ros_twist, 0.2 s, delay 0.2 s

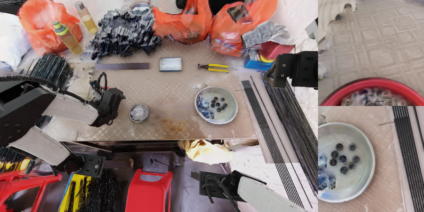R 279 -348 306, 47 -1 -88, 0 -100 2, 94. L 334 289 16, 70 58 -42, 63 -78 -2, 94. Camera 42 -73 593, 40 11 -91, 13 -99 -6

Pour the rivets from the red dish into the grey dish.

right_twist: {linear: {x: 0.000, y: 0.000, z: 0.000}, angular: {x: 0.00, y: 0.00, z: 0.00}}
right_gripper: {position: 0.094}
left_twist: {linear: {x: 0.001, y: -0.001, z: -0.004}, angular: {x: -0.01, y: 0.01, z: -0.01}}
left_gripper: {position: 0.094}
